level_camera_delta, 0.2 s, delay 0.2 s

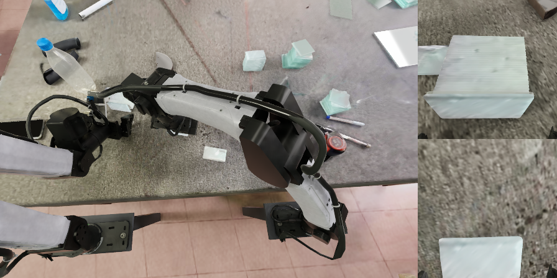R -83 543 246, 7 98 19, 99 -4 -16, 91. L -292 553 289, 16 53 83, 98 -3 -17, 90. Camera 574, 3 94 35, 100 -3 0

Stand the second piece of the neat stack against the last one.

R527445496502500503501 L530472489481501507501
